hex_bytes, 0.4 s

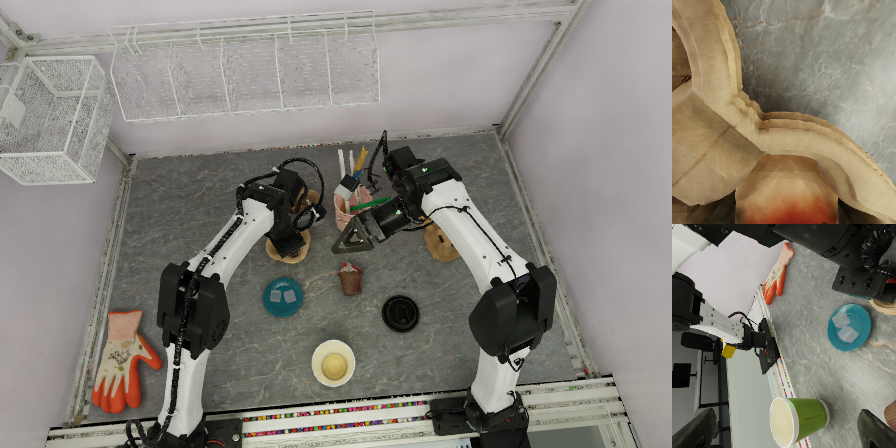R 3 663 275, -83 44 -33, 24 83 50, 90. L -137 850 355, 5 100 4, 54 0 -84, 52. Camera 895, -2 90 43, 100 2 0

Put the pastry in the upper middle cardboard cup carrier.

8008008008008008000017FD7F98018047FE7F872D
